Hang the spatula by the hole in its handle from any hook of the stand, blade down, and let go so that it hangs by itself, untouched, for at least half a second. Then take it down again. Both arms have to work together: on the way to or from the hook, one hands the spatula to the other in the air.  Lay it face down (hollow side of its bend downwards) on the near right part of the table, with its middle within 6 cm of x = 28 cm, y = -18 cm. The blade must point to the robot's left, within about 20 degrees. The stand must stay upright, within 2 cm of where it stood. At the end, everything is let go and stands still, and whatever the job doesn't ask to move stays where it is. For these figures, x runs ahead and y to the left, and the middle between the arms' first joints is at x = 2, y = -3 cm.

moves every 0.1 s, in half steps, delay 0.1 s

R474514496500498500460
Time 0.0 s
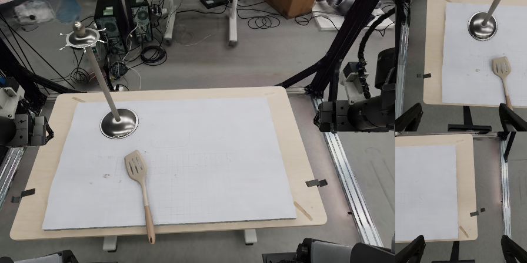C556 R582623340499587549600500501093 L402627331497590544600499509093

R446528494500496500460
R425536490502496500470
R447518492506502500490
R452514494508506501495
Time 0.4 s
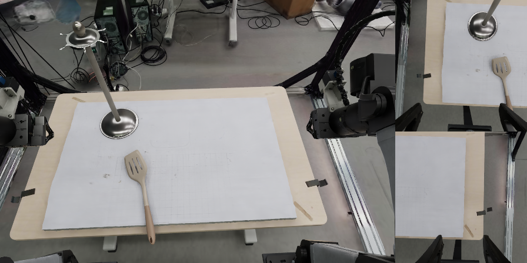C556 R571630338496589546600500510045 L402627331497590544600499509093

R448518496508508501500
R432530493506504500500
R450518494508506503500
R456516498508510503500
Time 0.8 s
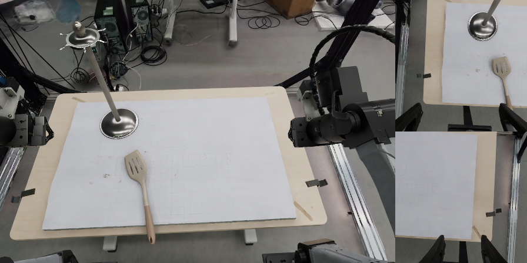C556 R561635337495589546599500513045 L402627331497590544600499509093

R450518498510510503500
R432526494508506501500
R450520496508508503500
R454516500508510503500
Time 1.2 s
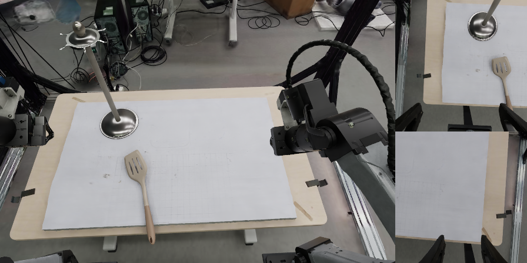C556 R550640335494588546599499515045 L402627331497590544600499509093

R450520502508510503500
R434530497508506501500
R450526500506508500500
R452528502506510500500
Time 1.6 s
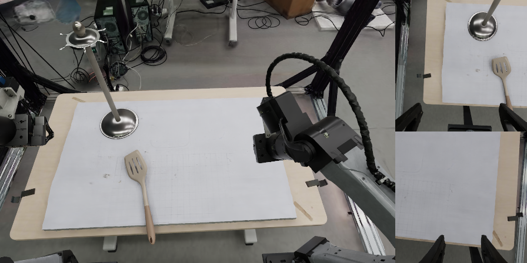C556 R540645333493588548599499516045 L402627331497590544600499509093

R448526504506510500500
R432534500506506500500
R450528502504506500500
R452528504506508502500
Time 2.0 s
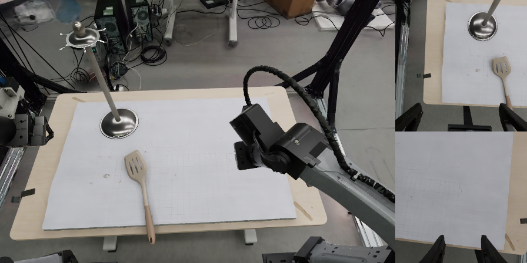C556 R530651332492587548598499518045 L402627331497590544600499509093

R446526502506508502500
R430534498506504500500
R448530500504504500500
R450530502506506500500
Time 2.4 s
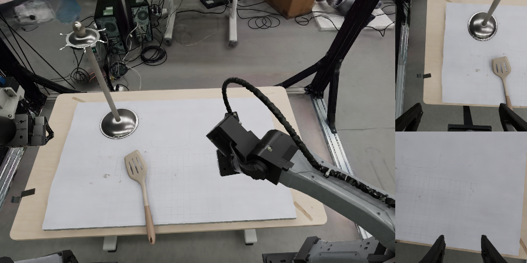C556 R520656331491587548598499519045 L402627331497590544600499509093

R446528502508506501500
R428534498506504500500
R446528500506504500500
R446522504506506502500
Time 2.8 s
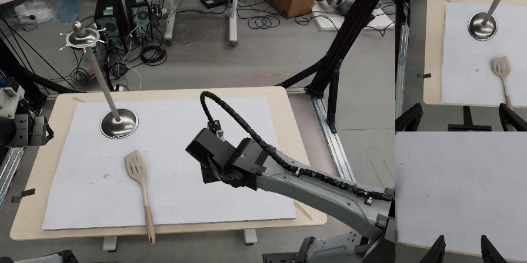C556 R510663329492587548598498521045 L402627331497590544600499509093

R439516505510504505500
R424524502508502503500
R437516505508502503500
R435512507508504505500
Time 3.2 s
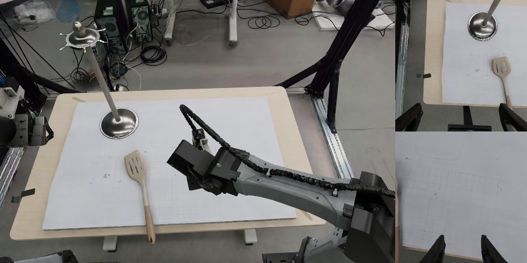C556 R500669328491587548597498523045 L402627331497590544600499509093

R433510507510504505500
R419518503510502505500
R438516501508502503500
R440516501508504503500
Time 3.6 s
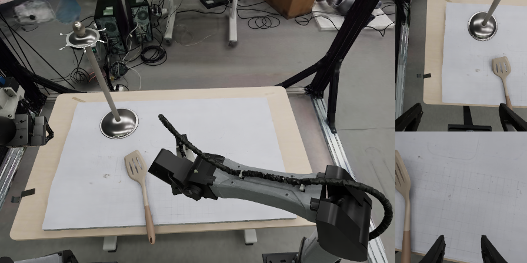C556 R490674327489587549597498524045 L402627331497590544600499509093

R433516505508504505500
R419520503508502505500
R438518501508502503500
R440520501506502500500
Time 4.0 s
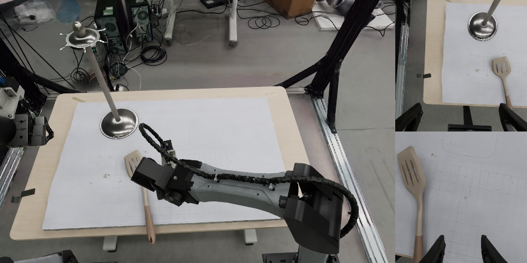C556 R479679326488586549597499526045 L402627331497590544600499509093

R436520501508502503500
R426524502508500503500
R442522497506502500500
R450518500506502498500
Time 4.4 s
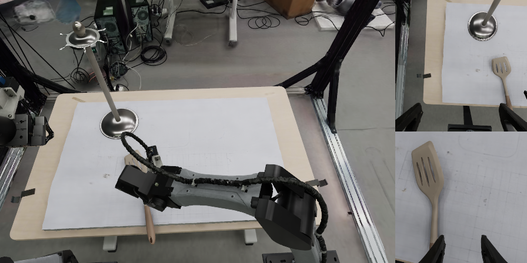C556 R469684324486586550596500528045 L402627331497590544600499509093

R458512503506502500500
R462510503506502498500
R470514500506502498500
R474510500506502498500
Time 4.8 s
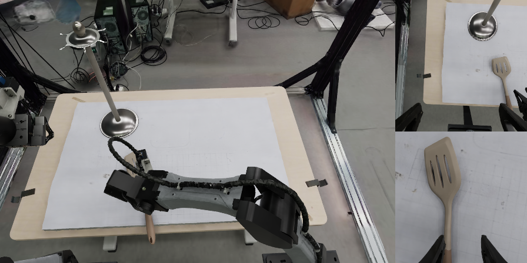C556 R462687324485585550596501529045 L402627331497590544600499509093

R480508500506504496500
R480504502506504498500
R482504503504504498500
R488508501504504496500
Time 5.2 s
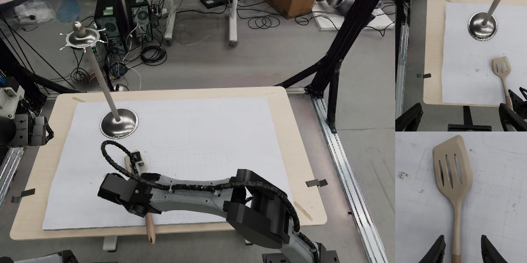C556 R459688324484585551596501529045 L402627331497590544600499509093

R488508501504502496500
R492508501504502494500
R498504502504502494500
R500500502504504494500
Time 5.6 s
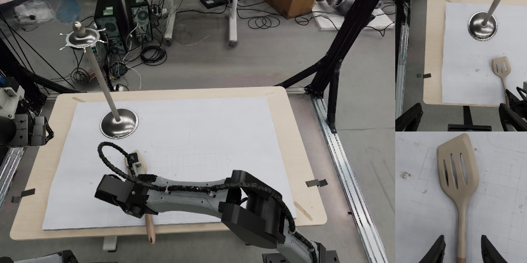C556 R457689324483585551596502529045 L402627331497590544600499509093

R504500502504504494500
R504500502504504494500
R504502500504502494500
R504502500504502494500
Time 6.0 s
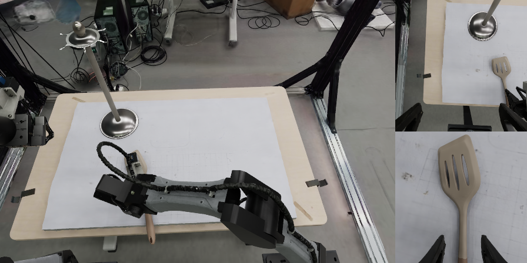C556 R457689324483584551596502529045 L402627331497590544600499509093

R504502500504502494500
R506504500504504494500
R506502502504504494500
R504502502502502496500
R504502502
hold
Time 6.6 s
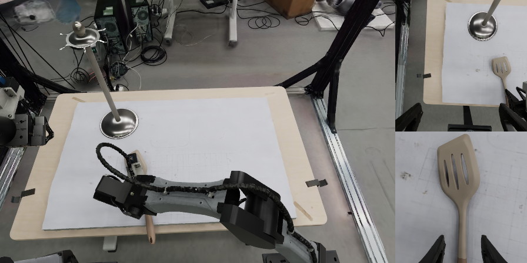C556 R457689324484584552596500529045 L402627331497590544600499509093

hold
hold
hold
hold
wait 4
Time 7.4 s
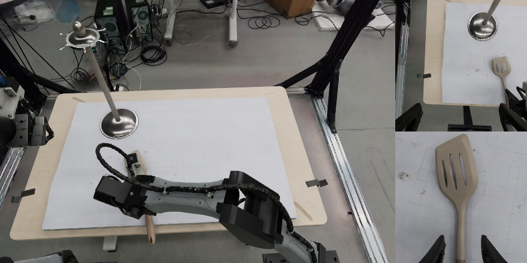C556 R457689324485584552596499528045 L402627331497590544600499509093

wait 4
R496516498
R496532496500502500500
R496532496
R496536496
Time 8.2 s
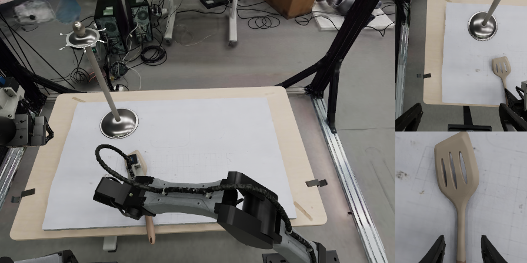C556 R457692323486584552596498528045 L402627331497590544600499509093

R498534498
R500534500
R504532498
R506532498
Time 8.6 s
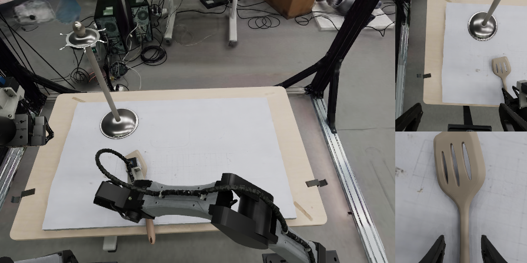C556 R456696323486584552596499527045 L402627331497590544600499509093

R504528498
R504530498
R506532498
R506534498
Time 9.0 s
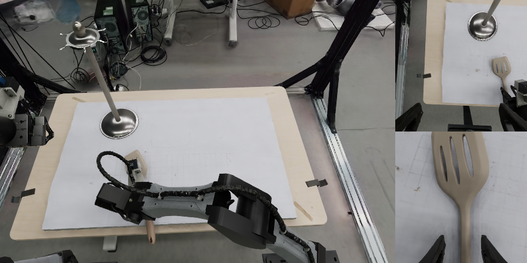C556 R456698323486584553596500527045 L402627331497590544600499509093

R508530499
R506522498
R506516498
R506514498
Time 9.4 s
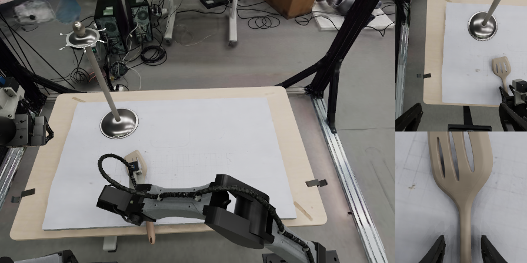C556 R456700323486584553596500527045 L402627331497590544600499509093

R506514498
R508514499
R508514499
R508514499
R508514499
R508514499
R508514499
R508514499
R508514499
R508512499
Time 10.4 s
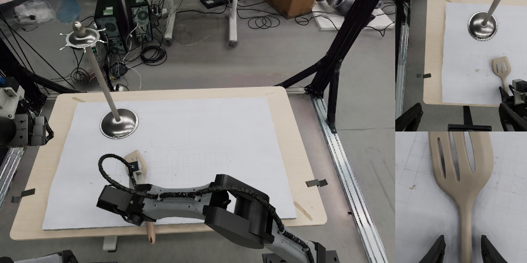C556 R456701323486584553596500527045 L402627331497590544600499509093

R506508500
hold
hold
R502502500500500498460
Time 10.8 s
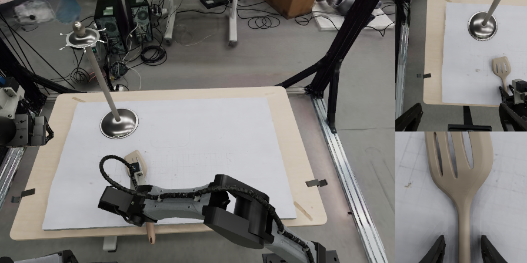C556 R457701323486584553596499527045 L402627331497590544600499509093

R502502500500500498460
R502502500500500498475
R504502498498500498487
R502502498498500498487
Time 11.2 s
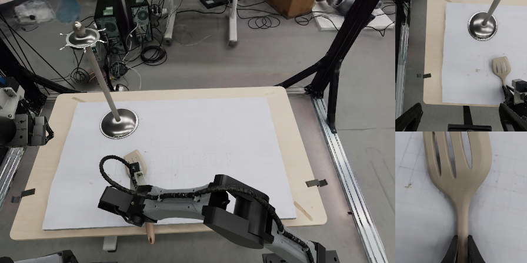C556 R456701323486584553596499527013 L402627331497590544600499509093

R502502498498500498487
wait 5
R500470500 L514496501508504499462
R502440500 L528494504514510499462
R500412500 L542488507522514500480
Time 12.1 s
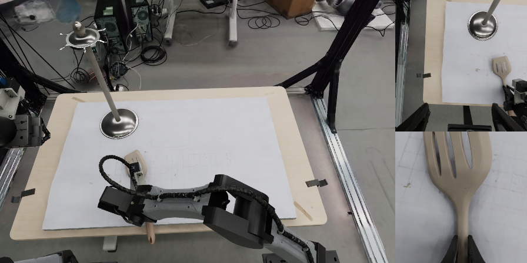C556 R458701323489584552596496527013 L403628331497590543600499508056

R496414502500500506490 L537478511524512500500
R497396508493504515490 L541472515530512498500
R505380512484508523490 L545472520532514497500
R503370514482510527490 L549476520532514497500
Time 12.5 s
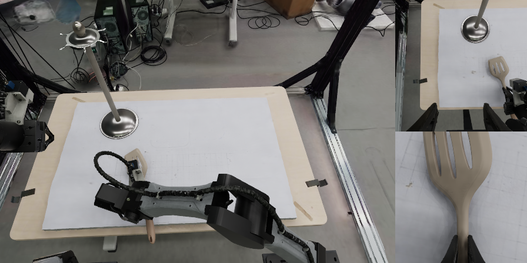C556 R458696322491587549596495527013 L409628330500586551600499501056

R506366525475516534490 L556468523537518495500
R514376525469518538490 L562464525543520495500
R520392522461520539490 L570462526547522494500
R522398520459520541490 L574458526549522494500
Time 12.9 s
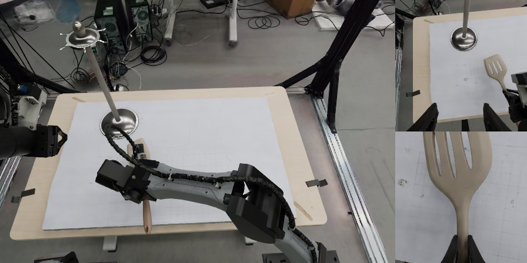C556 R461683327485591538598510516013 L418627331507578562599499490056

R517396517458518543490 L574452530551522492500
R513392513458518545490 L572450532551520492500
R509388511458518547490 L570450532553520492500
R509386511458518547490 L568448532553520494500
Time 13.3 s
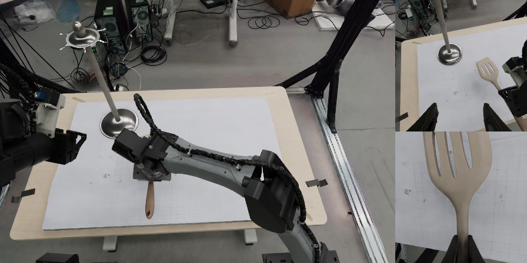C556 R466676332476595521597524500013 L431626332519565574597499476056

R511384509458518547490 L568444530555518494500
R513384509460516547490 L568440530555518492500
R515384507460516547490 L568438528555518492500
R516382505460516547490 L566436527555516490500
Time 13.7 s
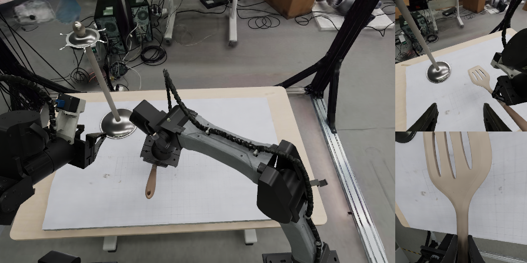C556 R470668337464593505591536481013 L442624334530550581593503463056

R514378505460516549490 L566432525557518491500
R514378505460516549490 L566432523557518491500
R516376505462516549490 L566428521557518491500
R516374503462516549490 L569424518559520491500
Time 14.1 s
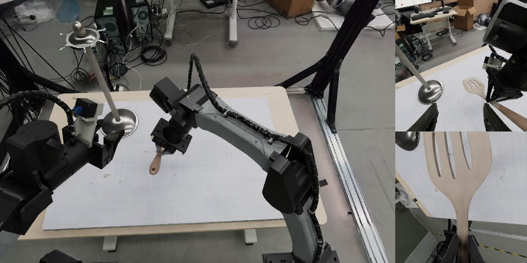C556 R474660341450586492581543461013 L453623337541534585588508454056

R516374503462516549490 L569424516559520491500
R516374501462516549490 L569428516559520491500
R516374503462516549490 L571430516557520491500
R516376503462514549490 L571430514557522491500
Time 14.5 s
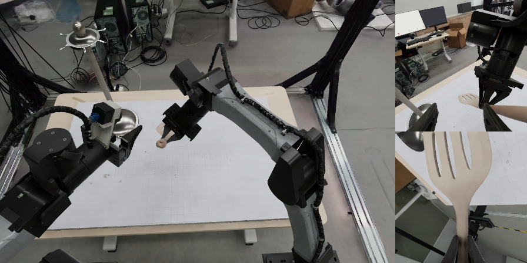C556 R478651346436575483568545442013 L464620339552516584583517446056

R518376503462514549490 L572426508559524489500
R518378503460514549490 L570426504559524489500
R510402495471508538490 L550432496547518490500
R508404495475506538490 L547430494545518490500
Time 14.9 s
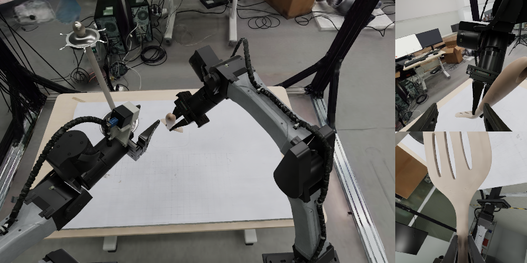C556 R481641350423560479553541426013 L474618342560501580577526442056

R508410495477506536490 L543432489543518489500
R510410497477506536490 L547444492541518491500
R508420497485504531490 L537458489531516492500
R508422497490504529490 L529458488529514492500
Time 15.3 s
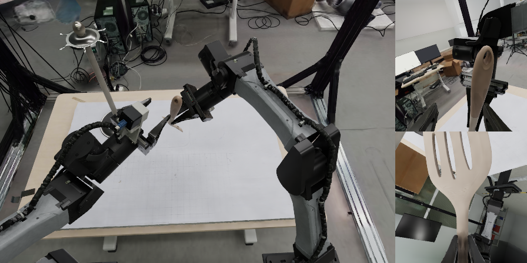C556 R483637351417551476545535418013 L480614343565489575574532441056

R506424495494502530490 L525458488527512492500
R507424493494502530490 L527462488527512494500
R511424493496502528490 L527468488524512496500
R513418493498502528490 L525468488522510496500
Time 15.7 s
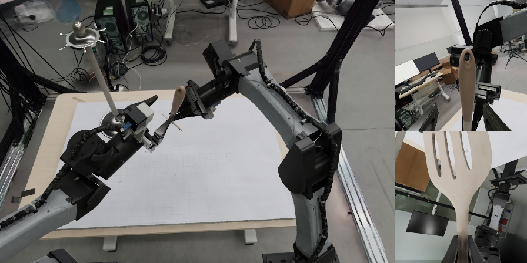C556 R483636353414546476540530414013 L483612343568483571572535440056

R513412491500500528490 L525466488523510494500
R513412489500500528490 L525466488523510494500
R511420485502498526490 L517468489519508493500
R509424483506498525490 L511466489516506495500
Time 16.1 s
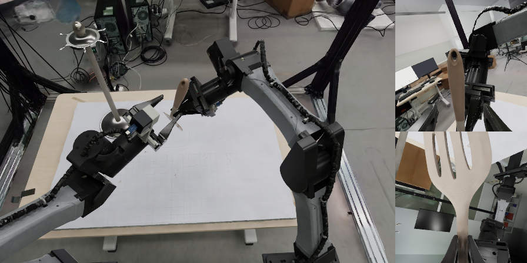C556 R484633354412541476536527411013 L486612343570479568570538440056

R508428481508496521490 L507464489514504495500
R508430481510496521490 L507468489512504495500
R507432483510494521490 L505470490512504495500
R507432483510494521490 L505470490510504495500
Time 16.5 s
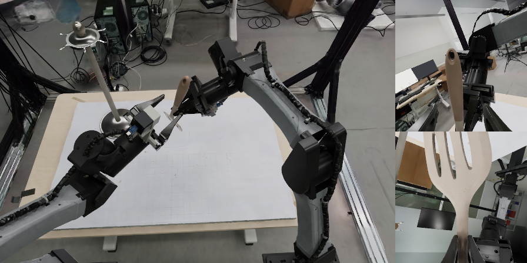C556 R484633354411540477536526410013 L487611343570478568570539440056

R508432481511494519490 L505472490510504495500
R507434483511494519490 L505472490510504495500
R509434483511494519490 L505472490510504495500
R509434483511494519490 L505474492510504495500
